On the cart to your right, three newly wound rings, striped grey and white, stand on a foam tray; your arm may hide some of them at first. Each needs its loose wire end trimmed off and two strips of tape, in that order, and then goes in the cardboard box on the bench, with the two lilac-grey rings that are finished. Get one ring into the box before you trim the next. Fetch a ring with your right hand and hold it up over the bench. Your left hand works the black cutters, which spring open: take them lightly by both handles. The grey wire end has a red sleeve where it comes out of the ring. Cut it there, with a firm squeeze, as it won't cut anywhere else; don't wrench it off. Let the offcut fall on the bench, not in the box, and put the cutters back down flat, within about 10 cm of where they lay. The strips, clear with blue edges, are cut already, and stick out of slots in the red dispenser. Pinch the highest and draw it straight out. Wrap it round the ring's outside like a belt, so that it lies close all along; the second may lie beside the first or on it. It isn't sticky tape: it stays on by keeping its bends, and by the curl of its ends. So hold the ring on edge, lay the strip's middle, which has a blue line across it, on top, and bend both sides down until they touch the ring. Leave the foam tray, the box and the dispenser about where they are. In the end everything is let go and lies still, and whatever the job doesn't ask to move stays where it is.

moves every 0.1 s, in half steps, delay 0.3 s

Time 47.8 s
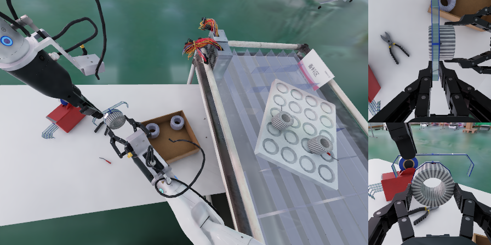C561 R457634319434510574575499566061e563594213 L449625318526596507566488426010e395513267

L500502498500500500512
L500502498500500500512
L500502498498500500509
hold
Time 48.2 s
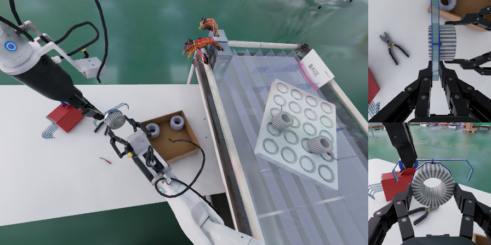C561 R457634319434510574575499566061e563594213 L449627318526596508566488426011e395514267

hold
hold
hold
L504480506500508506500
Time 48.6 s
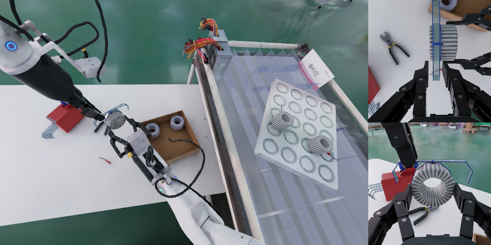C561 R457634319434510574575499566061e563594213 L449627318526596507566488426021e396514267

L505460514501514512500
L515470521503520516500
L515494517501524520500
L513504515499524520500
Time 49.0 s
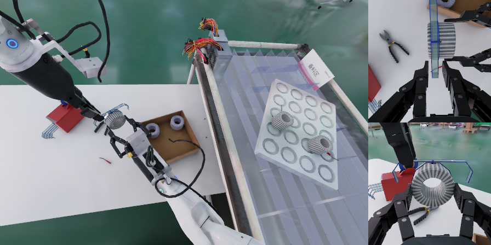C561 R457634319434510574575499566061e563594213 L449625318523597506564489424021e398512269

L511502517499520516500
L507502513499514514500
L505502512497512514500
L507500513497514512500
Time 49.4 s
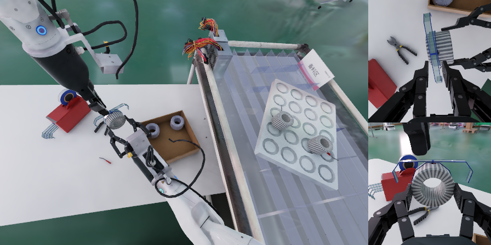C561 R457634319434510574575499566061e563594213 L453623321512599503551497414021e411508277

L509502511499514512500
L505502508499512510500
L502500506500542506540
L496500502500570502540
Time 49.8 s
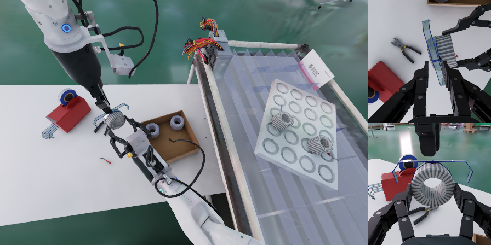C561 R457634319434510574575499566061e563594213 L455623323503600501542499409021e422508282

L496500500500578500539
L498500502500578500521e502492500
L498500502500578500509e504492500
L502498504502578500500
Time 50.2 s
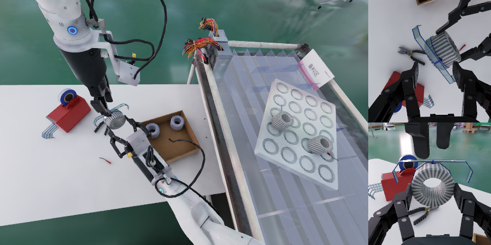C561 R457634319434510574575499566061e563594213 L455623324500600500504500400057e427508283

L502498504502578500500
L502496506500580500500
L500498504500542500500
hold
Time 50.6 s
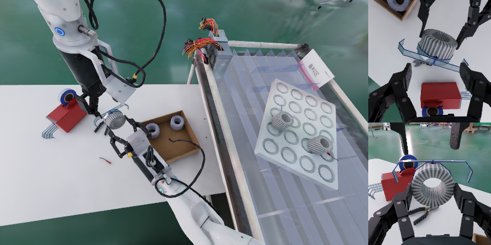C561 R457634319434510574575499566061e563594213 L455624323500600500446500416071e427508283

hold
hold
hold
L498518502
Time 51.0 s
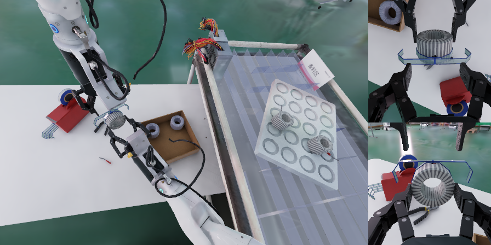C561 R457634319434510574575499566061e563594213 L455623323500600500425500434071e427508284

L498536500
L500544496
L500542496
L502544494
R500496502 L502544494
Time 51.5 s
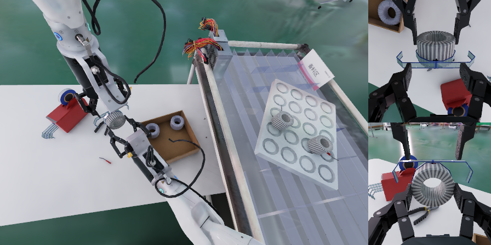C561 R457634319434511574575499567061e563594213 L455628324500600500426501433071e427511284

R498494502 L500528496500500500493
R498488504 L500510496500500500493
R498488504 L500504498500500500494
R498488504 L498502498
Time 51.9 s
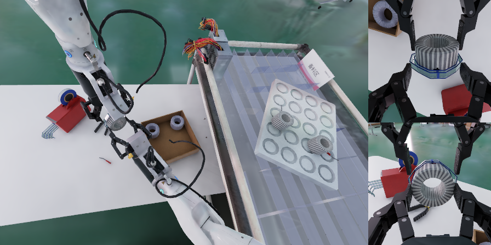C561 R458636319434512574575499567061e563594213 L455636323500600501426501433072e426515284

R498490504
R498490502
R498492502 L500502498500500500510
R498492502 L500502498500500500510
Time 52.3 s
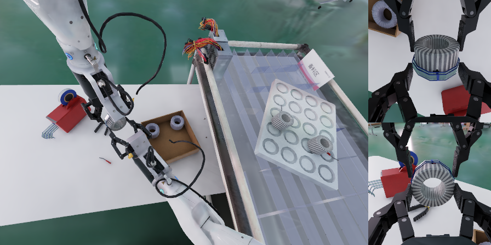C561 R458636319434512574575499567061e563594213 L455636323500600501426501433068e426516284

R498496502 L500504498498502500507
R503532492494500496490
R505528492494500496490
R502514496e508500507
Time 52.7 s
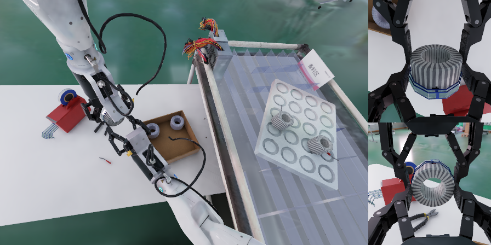C561 R457630320434507575575499566061e563594213 L455637323501600501425501433076e426516284

R502506498e505500508
R504502500 L496470502500498500500
L494440506
L493424514
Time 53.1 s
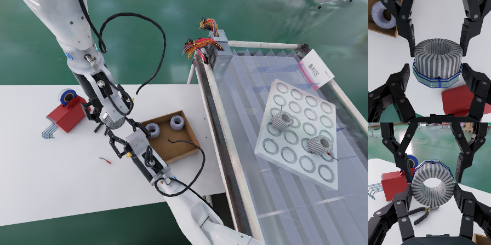C561 R457634319434511574575499566061e563594213 L455637323501600500425501433077e426515284

L495452508
L487468511502484498500
L479468517500468494500
L472476522500464494500
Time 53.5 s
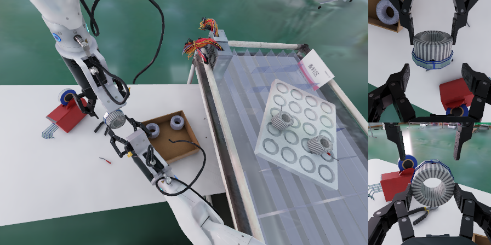C561 R457634319434511575575499566061e564594214 L454626324500600500426500433077e426510283

Re505500514 L475494520500462494500
R500502530496494494490e522496536 L481502515500468494500
R504502564491490487490 L483502515500474494500e488496495
R509498579493490484490 L487502515500476494500e492494497
